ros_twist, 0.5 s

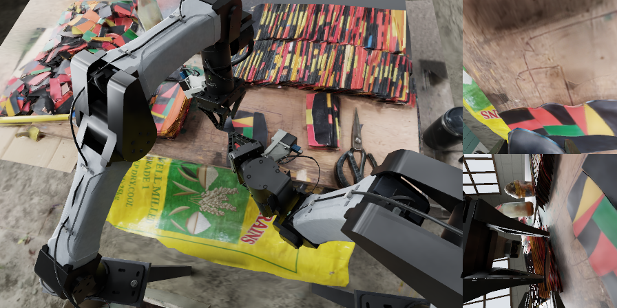R 317 58 71, 82 51 -24, -21 -12 -97, 17. L 370 85 62, -32 -7 -94, 86 -43 -26, 47. Camera 60 0 576, 40 11 -91, 12 -99 -7

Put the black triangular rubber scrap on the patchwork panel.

right_twist: {linear: {x: 0.017, y: 0.015, z: -0.005}, angular: {x: 0.00, y: 0.00, z: 0.00}}
right_gripper: {position: 0.017}
left_twist: {linear: {x: 0.000, y: 0.000, z: 0.000}, angular: {x: 0.00, y: 0.00, z: 0.00}}
left_gripper: {position: 0.043}
